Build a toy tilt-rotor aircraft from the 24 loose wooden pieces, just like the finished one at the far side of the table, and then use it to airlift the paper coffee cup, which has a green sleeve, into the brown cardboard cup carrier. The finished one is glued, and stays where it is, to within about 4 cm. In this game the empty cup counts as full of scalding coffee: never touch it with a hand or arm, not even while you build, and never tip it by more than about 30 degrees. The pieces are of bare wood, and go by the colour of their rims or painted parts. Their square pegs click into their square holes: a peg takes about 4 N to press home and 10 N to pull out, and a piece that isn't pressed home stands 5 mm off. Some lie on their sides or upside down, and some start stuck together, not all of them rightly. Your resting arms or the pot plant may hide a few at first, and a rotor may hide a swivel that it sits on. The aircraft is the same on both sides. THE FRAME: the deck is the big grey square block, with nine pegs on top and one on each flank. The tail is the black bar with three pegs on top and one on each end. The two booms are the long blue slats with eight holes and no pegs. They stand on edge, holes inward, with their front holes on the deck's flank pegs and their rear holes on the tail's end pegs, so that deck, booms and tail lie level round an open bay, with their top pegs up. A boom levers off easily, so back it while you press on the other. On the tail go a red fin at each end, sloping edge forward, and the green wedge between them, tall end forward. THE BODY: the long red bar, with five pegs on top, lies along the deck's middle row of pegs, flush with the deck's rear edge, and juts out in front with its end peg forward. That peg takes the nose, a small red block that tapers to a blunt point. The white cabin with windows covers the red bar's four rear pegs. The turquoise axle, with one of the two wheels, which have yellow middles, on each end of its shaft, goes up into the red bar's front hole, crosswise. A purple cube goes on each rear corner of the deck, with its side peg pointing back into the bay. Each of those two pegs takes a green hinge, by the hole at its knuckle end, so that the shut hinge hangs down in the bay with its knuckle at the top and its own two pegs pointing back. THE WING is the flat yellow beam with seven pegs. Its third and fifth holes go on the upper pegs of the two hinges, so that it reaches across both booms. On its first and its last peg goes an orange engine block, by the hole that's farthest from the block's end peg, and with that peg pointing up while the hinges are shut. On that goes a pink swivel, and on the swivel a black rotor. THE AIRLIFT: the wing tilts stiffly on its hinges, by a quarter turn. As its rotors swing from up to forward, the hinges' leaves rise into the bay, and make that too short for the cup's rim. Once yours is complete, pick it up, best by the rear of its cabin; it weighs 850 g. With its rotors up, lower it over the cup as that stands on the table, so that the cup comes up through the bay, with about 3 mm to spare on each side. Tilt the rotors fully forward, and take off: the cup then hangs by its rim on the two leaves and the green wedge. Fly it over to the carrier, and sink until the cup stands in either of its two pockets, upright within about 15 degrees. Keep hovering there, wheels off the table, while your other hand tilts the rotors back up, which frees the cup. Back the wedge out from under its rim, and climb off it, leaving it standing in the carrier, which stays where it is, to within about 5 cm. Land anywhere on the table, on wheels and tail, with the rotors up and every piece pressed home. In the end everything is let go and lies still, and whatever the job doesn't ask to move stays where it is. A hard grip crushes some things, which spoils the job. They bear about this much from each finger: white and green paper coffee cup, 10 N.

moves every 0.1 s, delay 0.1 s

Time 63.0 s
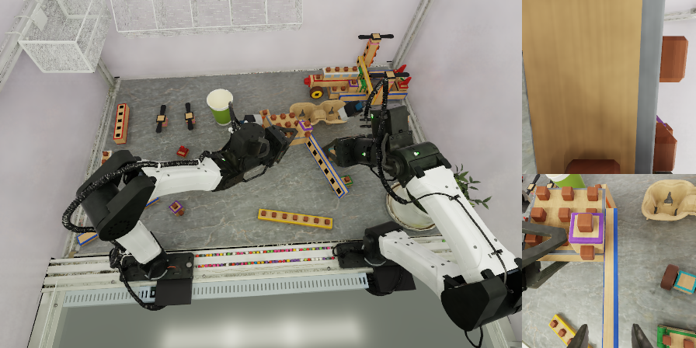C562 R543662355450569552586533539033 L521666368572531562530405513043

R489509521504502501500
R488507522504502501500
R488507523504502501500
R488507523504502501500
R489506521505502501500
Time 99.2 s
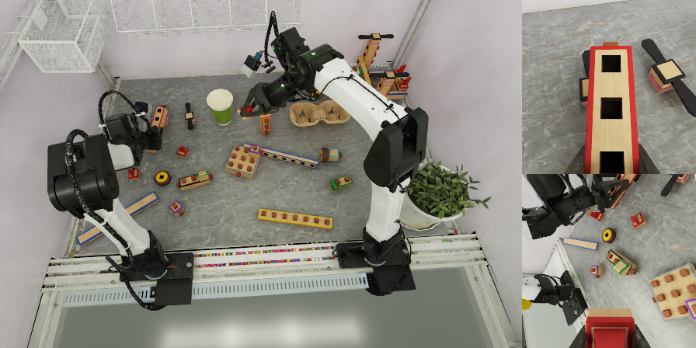C562 R488649374422561491545567559030 L414694398517553583598501480032

R500503500 L543465496518515501490
R500503500 L543464494519516500490
R500502501 L543464490519516500490
L542465489518515500490
L543463486519516500490
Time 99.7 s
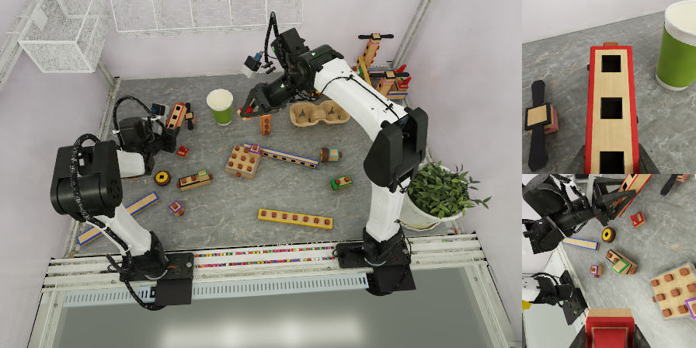C562 R488649373422561490545567559030 L431689395532541585593503463032

L543463484519516499490
L539465483518515499490
L539465480519516499490
L539465477519516499490
L538466476519516499490
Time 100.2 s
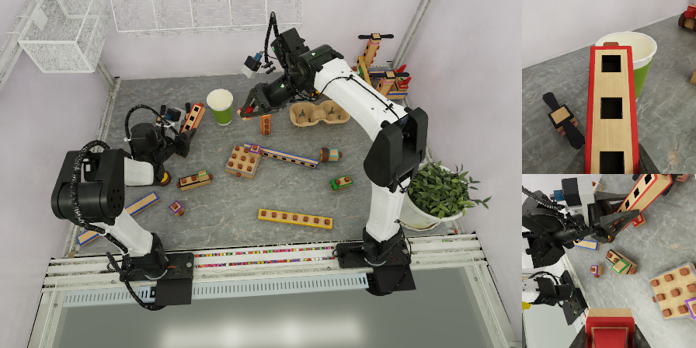C562 R488649373422561490545567559030 L446683389548529583585507448032

L537465473519516498490
L536464471520516498490
L533466470519515498490
L532466468519515498490
L528467468518514497490
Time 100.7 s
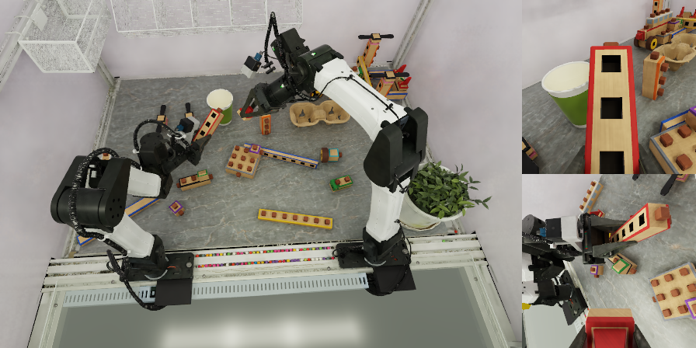C562 R488650374422561490546567558030 L458678380562518577576513436032

L524470469517513497490
L520472473516511498490
L514476481514508498490
L511477483512507499490
L509479484511506499490
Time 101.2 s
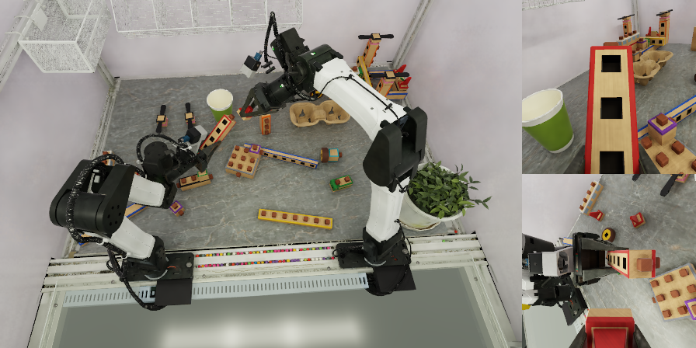C562 R488649374422561490545567559030 L466673373571509570568519429032

L509482483510506499490
L508484483510506499490
L507485484509505499490
L507485485509505499490
L507485485509505499490
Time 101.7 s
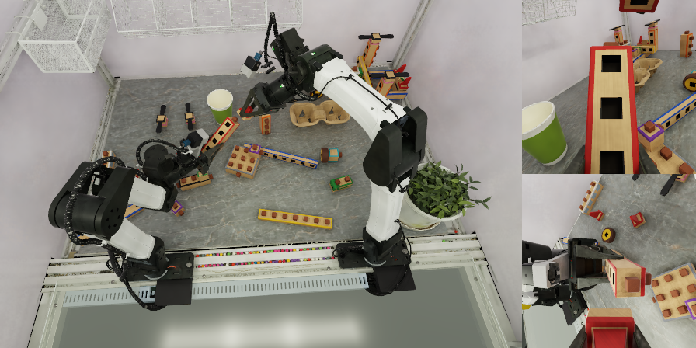C562 R488649374422561490545567559030 L468672370574506567565521427032

L507485486509504499490
L504486488508503499490
L503488491507503500490
L501488493506502500490
L501488493506502500490
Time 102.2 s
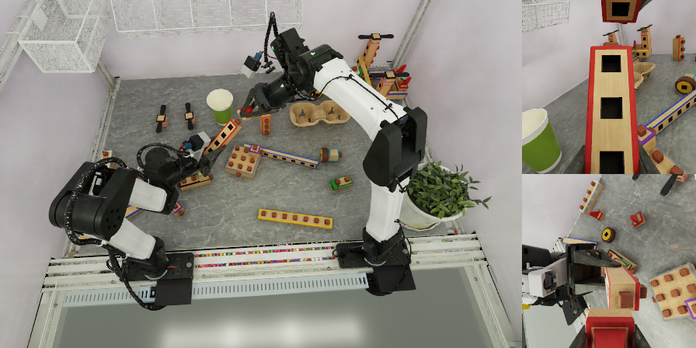C562 R488649374422561490545567559030 L470671368576504565563522425032

L500489494506501500490
L500490494506501500490
L500493495505501500490
L500495496504501500490
L500497498
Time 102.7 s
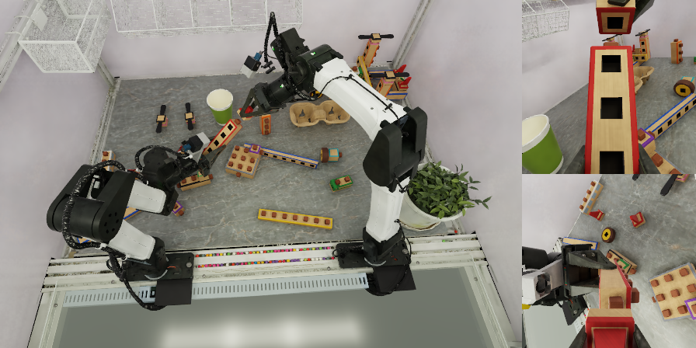C562 R488649374422561490545567559030 L470669366577501564562525426032

L500498499
hold
hold
hold
hold
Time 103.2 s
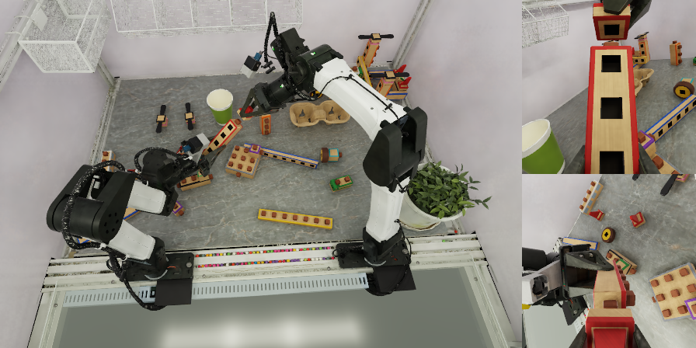C562 R488649374422561490545567559030 L470668366577500564562526426032

R499502501499499502490
R498504502499499504490
R496505500498499504490
R493506498499498504490
R494508497498499503490
R495508497498499502490
R496507497
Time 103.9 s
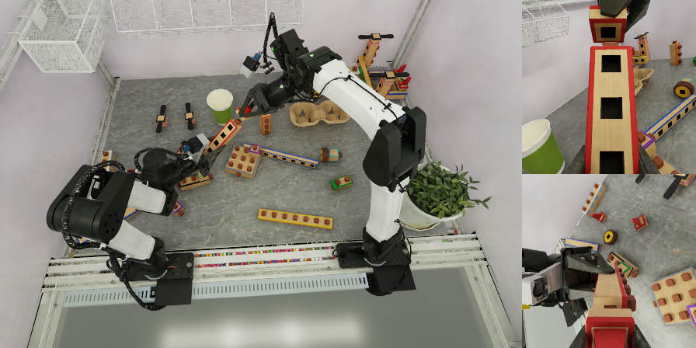C562 R487650374420560490543568560030 L470668366577500564562526426032

R496506497
R496506496497500501490
R496507496497500501490
R496506495497500501490
R496507495497500501490
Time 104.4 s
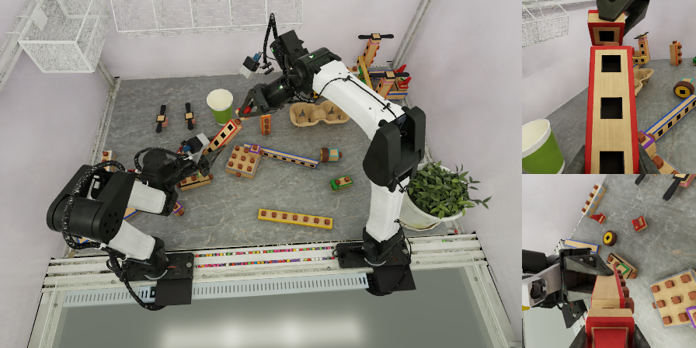C562 R486651375420559491543568560030 L470668366577500564562526426032

R496506495497500501490
R496505494
R495505494
R495505494
R496502495
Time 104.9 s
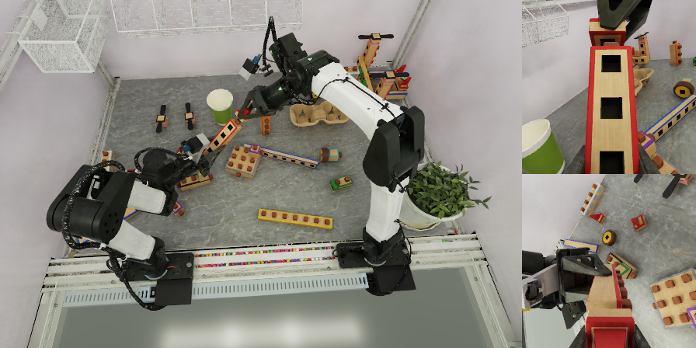C562 R486653374420559490543569558030 L470668366577500564562526426032

R497500497
R497501496
R497501496
R498500496
R497499496
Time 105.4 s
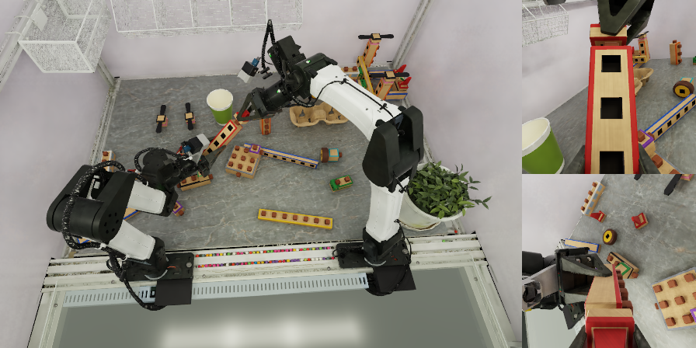C562 R485654374420559490543569557030 L470668366577500564562526426032

R497499496
R497499495
R497499495
R497499495
R497499495 L501498500
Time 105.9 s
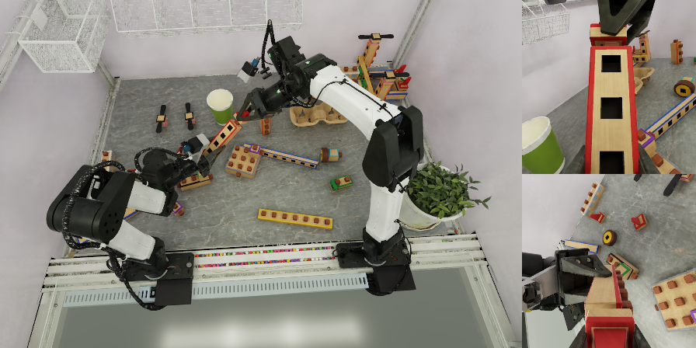C562 R485654374420559490543569557030 L470668366576500565562526426032

R497499495 L501498500
R498498495 L501498500
R498498495 L501498500
R498498495 L501497500
R498498495 L501497500
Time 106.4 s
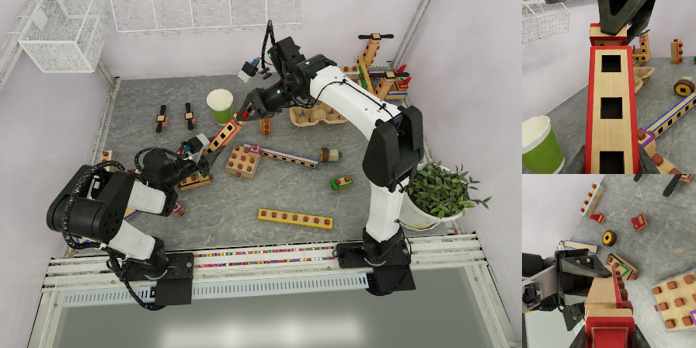C562 R485654374420559490543569557030 L470669366576501565562526426032

R498498495 L501497500
R498498495 L501497500
R499499496 L501497500
R499499497 L501497500
R499500497 L501497501
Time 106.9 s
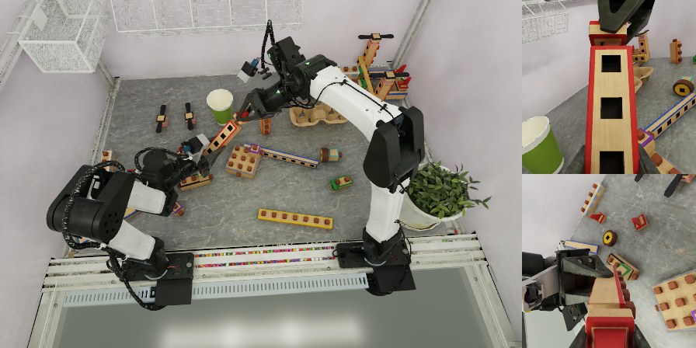C562 R484653373420558490543569558030 L470669366577501564562525426032

L500497501
R501502500 L500496501
R501502501 L500496501
R501502501 L501496501
R504502504 L500496501
R506502507499502500490 L500496501
R509497505500500500490 L500496501
R513493503500499501490 L500496501
R513492504 L500497501
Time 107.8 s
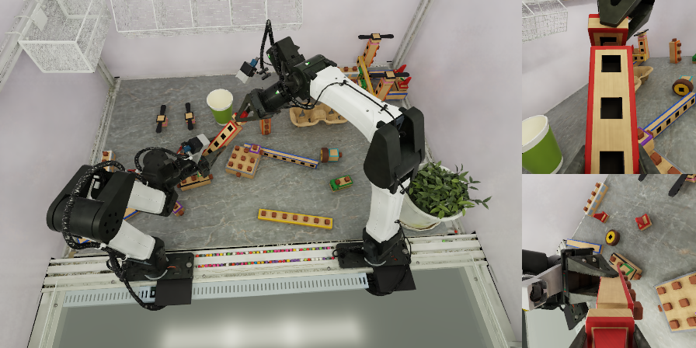C562 R485653372419557488541570558030 L471669366577501563561525425032

R512492506 L500497501
R509494506 L499497502
R507496505 L499499502
R506498505 L498499502
R505499505 L498500502
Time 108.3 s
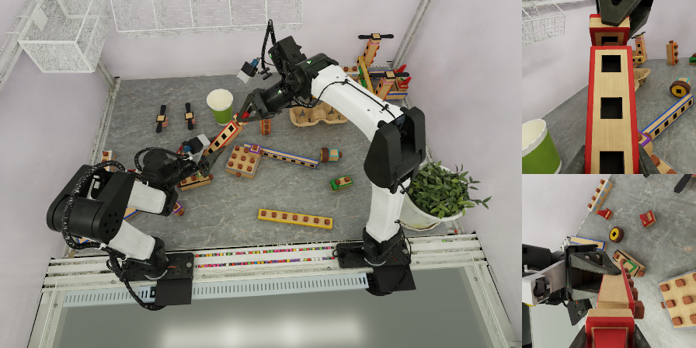C562 R485652372419557487540571558030 L471668366578500563561526425032

R505499505 L499500502
R505499505 L499500501
R505500505
R506500504
R506500504
R505500504
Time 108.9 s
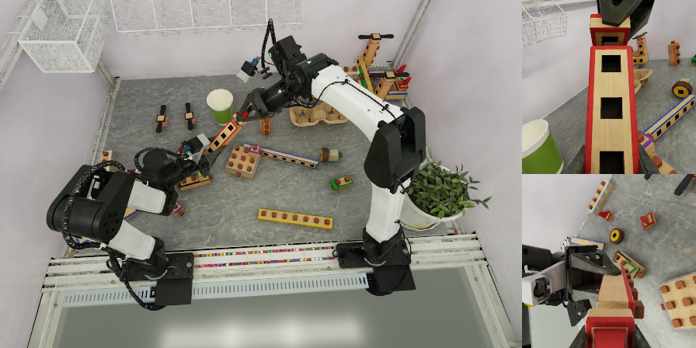C562 R485651372418556487539570559030 L471668366577499563561527426032

R505501504
R505502504 L500502500
R504502504 L500503500
R503501503 L500503500
R502501502 L500503499
R501501502 L500503499
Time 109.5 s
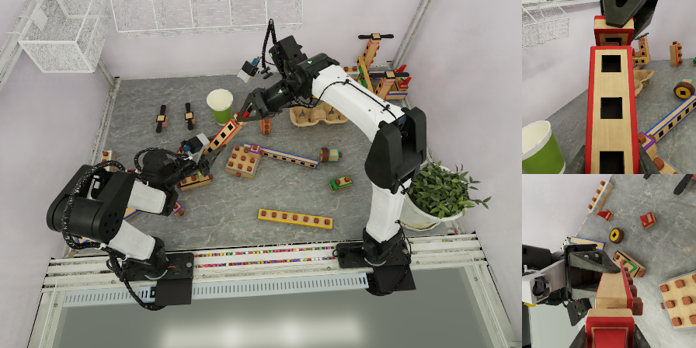C562 R485652372419557487540570559030 L470667366577499564562527426032

R501500502 L500503499
L500503499
R499499501 L500503499
R499499501 L500503499
R499498501 L501503499
R499498501 L501503499
R499498501 L500503499
R499498501 L500503499
R499498501 L500503499
R499498501 L501503499
R499499501 L500503500
R499498501 L500503500
R499498501 L500503500
R499499501 L500502500
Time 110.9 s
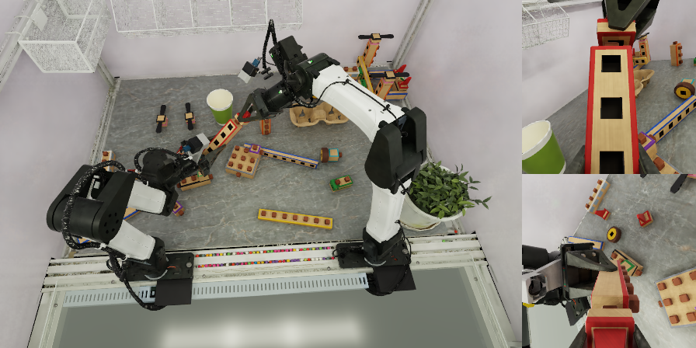C562 R486652372419558488541570558030 L470668366577499564562527426032

hold
hold
hold
hold
hold
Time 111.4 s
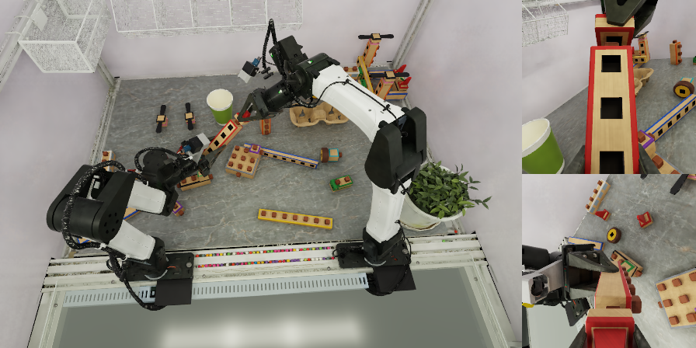C562 R486652372419558488541570559030 L470668366577500564562526426032

hold
R503499501
R505498502499500499490
R506494503500501499490
R508491505
R507492505
R506495504
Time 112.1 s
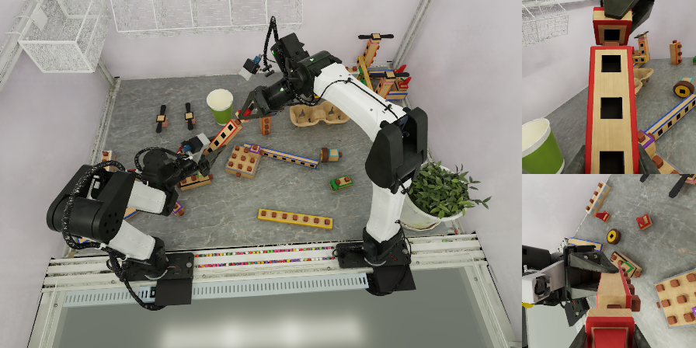C562 R487649374419557490541569560030 L470668366577500564562526426032

R503501500
R500504498
R499505498
R498506498
R499506499
R499506499
R500506500
R500506500
R500506500
R500506500
R500506500
R500506499
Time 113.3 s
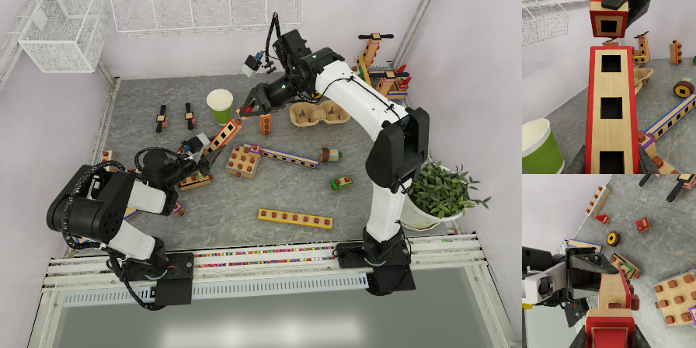C562 R487649374419558490541569560030 L470668366577500564562526426032

R500506499
R499504499
R499502500
hold
hold
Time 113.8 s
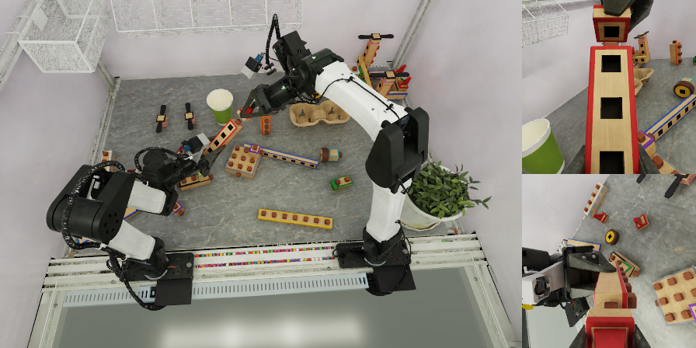C562 R488650374419558490543569558030 L470668366577500564562526426032

R498501500500499499490
R497501501499498499490
R496502500
R497502500
R498501498
R498499498
R498500498
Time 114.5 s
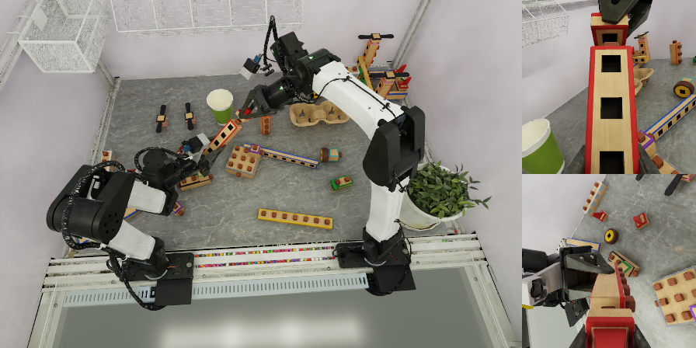C562 R487651374420559489543569558030 L470668366577500564562526426032

R498500498
R498500499
R498501499
R498501499
R498501500
R498502500
R498502500
R498502500
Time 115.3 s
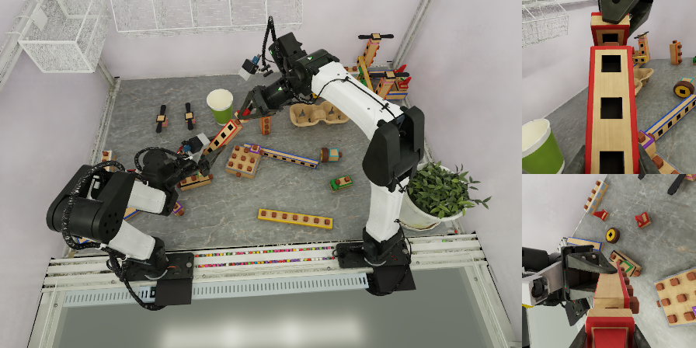C562 R486651373420559488542569559030 L470668366577500564562526426032

R498503500
R499504500
R499504500
R499505499
R498504499
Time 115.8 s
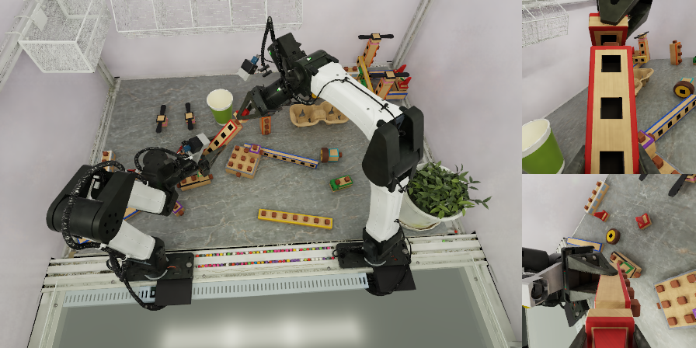C562 R485652373420559488542569559030 L470668366577500564562526426032

R498504499
R499503499
R500503499
R500503499
R500502499
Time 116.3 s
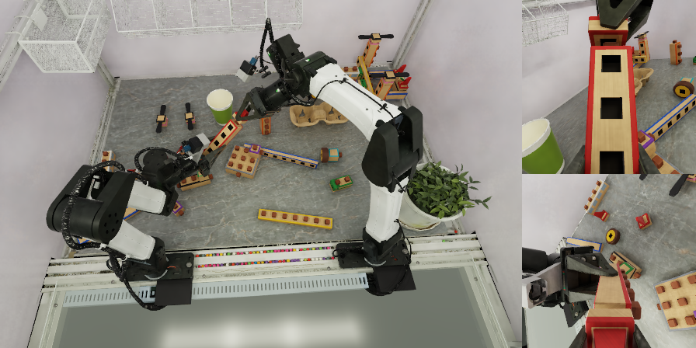C562 R485652373420559488542569559030 L470668366577500564562526426032

R500502499
hold
hold
hold
hold
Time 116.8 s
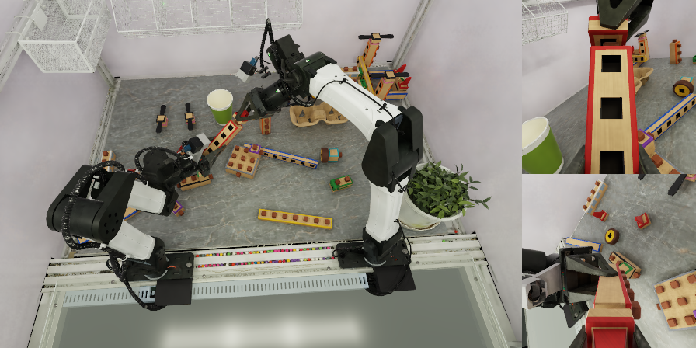C562 R485653373420559489542569559030 L470668366577501564562526426032

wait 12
R499502499501499502490 L500499499
R497503499502499504490 L501500499500500500490
R494506497501499504490 L502498500
R491506495 L503493501
R490507492499498501490 L504485502505501499490
R489507490498497500490 L505479502508501498490
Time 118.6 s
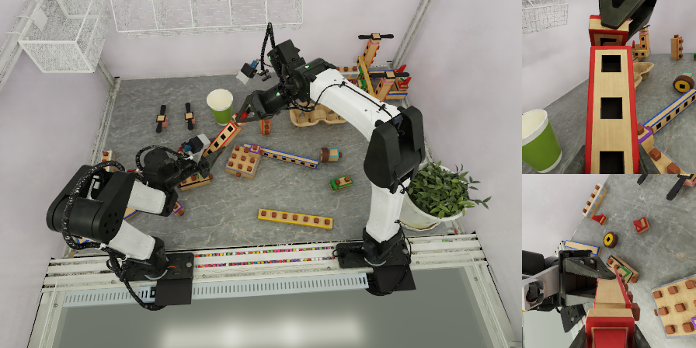C562 R484655374418557491541569560030 L470671366576504565563523426032

R489507487497496499490 L506474502510502497490
R488509486497495499490 L507471502512502497490
R488510485496495499490 L507469502512503497490
R488510485496495499490 L507469502512503497490
R488510485496495499490 L507469502512503497490
R488510485496495499490 L507470502512503497490
R488510485496495499490 L507469502512503497490
R489510486496497501490 L507470501512503497490
R489509487496498503490 L507469501512503497490
R489509485497498501490 L508469501512503497490
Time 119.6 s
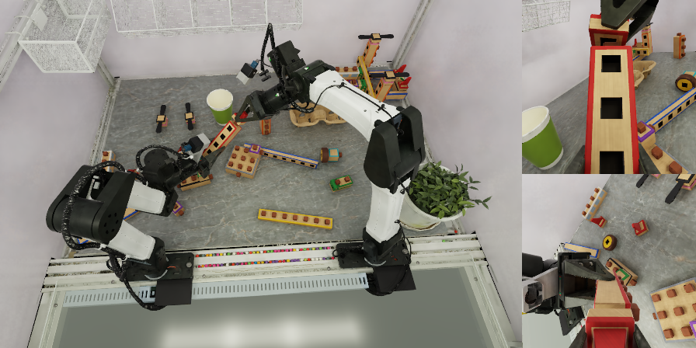C562 R483656375417555492540569560030 L469672367575505566564522426032

R489507484498498498490 L509467501513504497490
R490507483498496495490 L509466500514504496490
R490507483498495493490 L509466500514504496490
R491507483496493492490 L509466500514504496490
R492507483494491493490 L509467500514504497490
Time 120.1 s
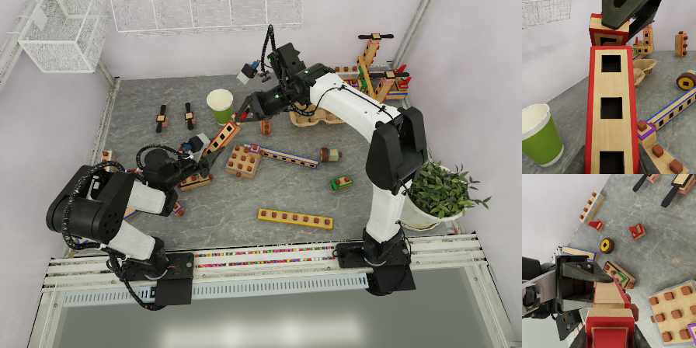C562 R483655375418557494543567561030 L469671367574504567564523427032

R492510484491490496490 L509469500512504497490
R492512484490491500490 L509471499511504497490
R492512484491493503490 L509471499511504497490
R492511484491494506490 L509471499511504497490
R491512483494496505490 L509471499511504497490
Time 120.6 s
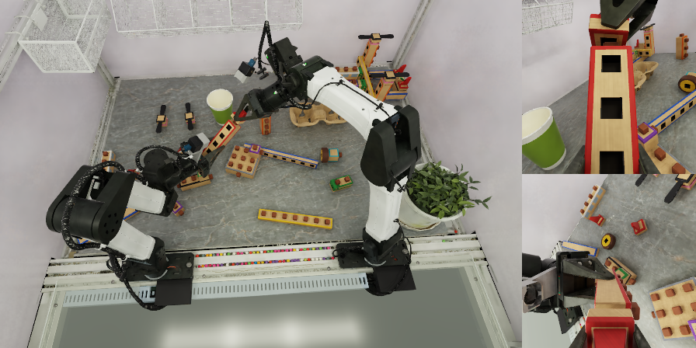C562 R483656375418556490540569560030 L469672367574505567564522427032

R490509482496499504490 L509469499512504497490
R490505482497497500490 L509466499514504496490
R491505482496495496490 L510465499515504496490
R490505483495495495490 L509465500515504496490
R490506483495495496490 L509466500514504496490
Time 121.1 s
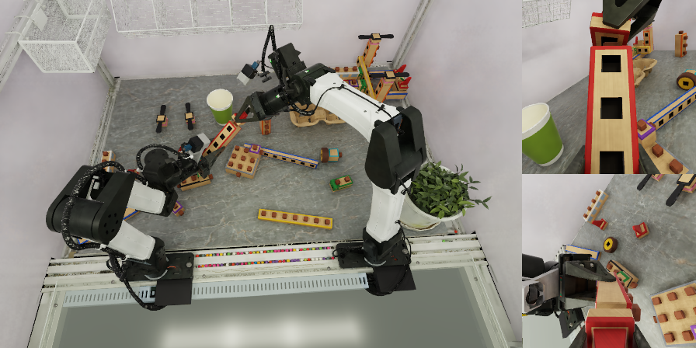C562 R483655375417555492540569560030 L469671367574504567564523427032

R490510484495495496490 L509469500512504497490
R490512484495495497490 L509471500512504497490
R490511484495495497490 L509471500512504497490
R490512484495495497490 L509471500512504497490
R490512484495495497490 L509471500512504497490
R490512484495495497490 L509471500512504497490
R487514480492492495490 L509466500514504497490
R485517478489490494490 L510463500515504496490
R484518476487489493490 L510460500516504496490
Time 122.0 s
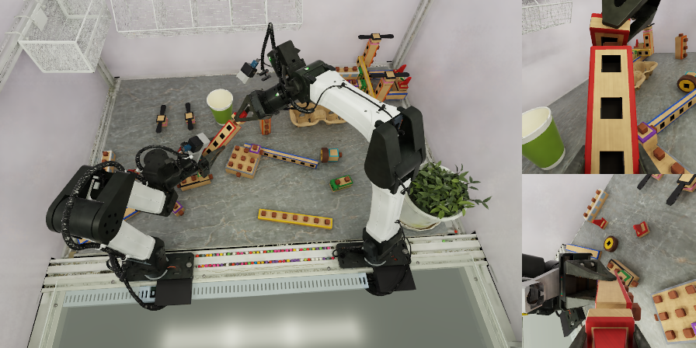C562 R483655375418557490541569559030 L469671367574504567565523428032

R484519474487489494490 L510459500517505496490
R485519472488490496490 L511459498517506496490
R486519472490491497490 L512459498517506496490
R486518473490493500490 L512459498517506496490
R487518474490494503490 L512459498517506496490
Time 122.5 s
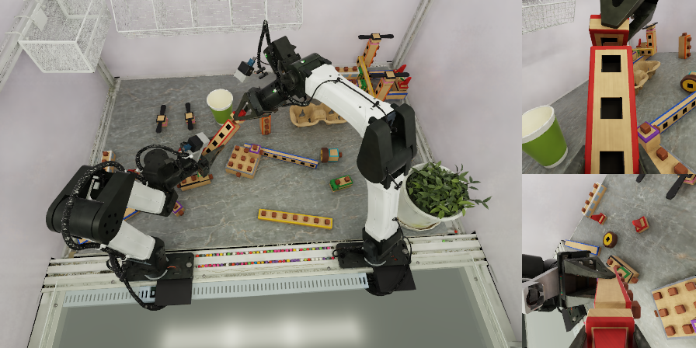C562 R483656376419558489541570559030 L468671368573505568565523428032

R486518473492495501490 L512458498517506496490
R485515472493495498490 L512456498518506495490
R485513471493493494490 L512454498519506495490
R486514471493491491490 L512454498519506495490
R487513472491489490490 L512454498519506495490
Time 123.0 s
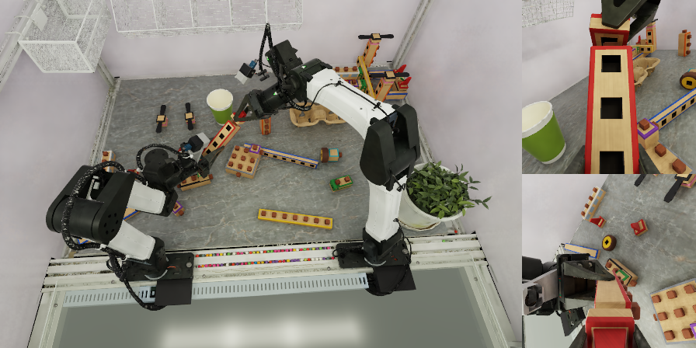C562 R483656375420559490543568559030 L468671368573505568566523428032

R488515474489487491490 L512455498519506495490
R489516474486487496490 L512457498518506496490
R489516473485488500490 L512458497518507496490
R489516473486490504490 L513458497518507496490
R488515473486492506490 L513457497518507496490
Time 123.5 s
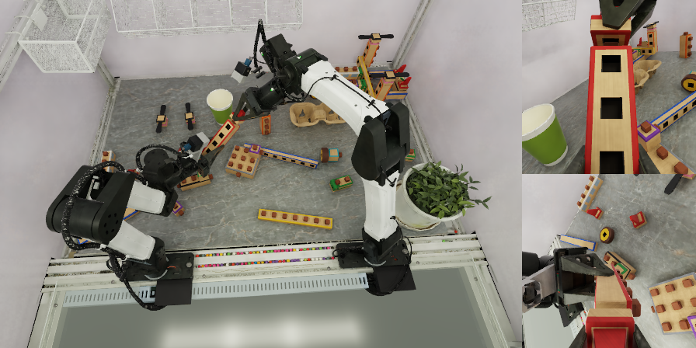C562 R482656375422561485543569559030 L468671368573504568566523428032

R487516473489495506490 L512457498518507496490
R485514472492497505490 L512455498519507496490
R485509472493495500490 L512452498521506495490
R485508473492493496490 L512450499521506495490
R485508473492492495490 L511450499521505495490
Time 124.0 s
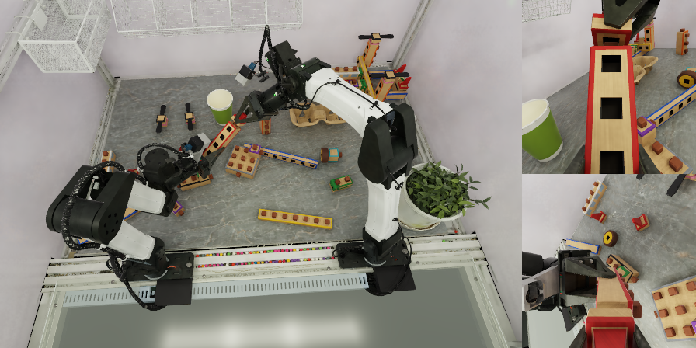C562 R483657375419557487540571558030 L469672367574506567565521427032

R485511474492492496490 L511452499520505495490
R485514474492492497490 L511455499519505495490
R485515474491492497490 L511456499519505496490
R485515474491492497490 L511456499519505496490
R485515474491492497490 L511456499519505496490
R485515474492492497490 L511456499519505496490
R485515474492492497490 L511456499519505495490
R484515474487489498490 L511453499520506495490
R482516473483487499490 L512450499521506495490
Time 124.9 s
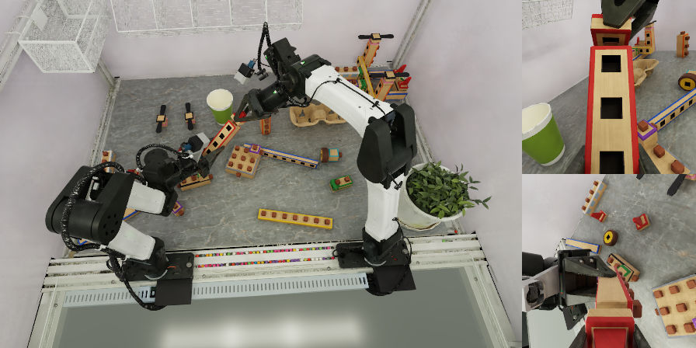C562 R483656375420558487541570558030 L469671367574505567565522427032

R483516472484487499490 L512451499521506495490
R484516471485488500490 L513451498521507495490
R486516470486491503490 L514451497521507495490
R486515471486493507490 L514451497521507495490
R485516471489495504490 L514451497521507495490
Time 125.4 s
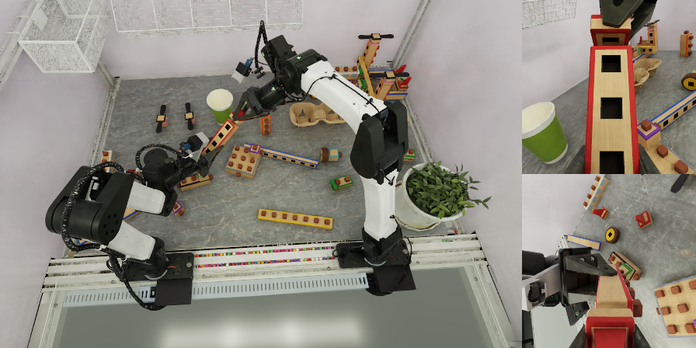C562 R482657376418555483538573556030 L468672368573506568566521428032

R484514470492496499490 L514448497522507495490
R484513470492493493490 L514447497523507495490
R485513470492491489490 L514447497523507495490
R486513470490488489490 L514447497523507495490
R488516471487486490490 L514449497522507495490
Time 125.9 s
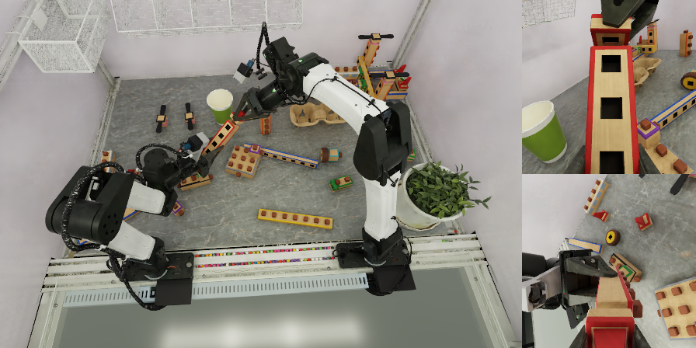C562 R482656376421559483541571557030 L468671368573505569566523429032

R489517471484485495490 L514452497521507495490
R489517470483486500490 L515452496520508495490
R489517469484489504490 L515452496520508496490
R489516469484493508490 L515452496520508496490
R487517469487496507490 L515452496521508496490
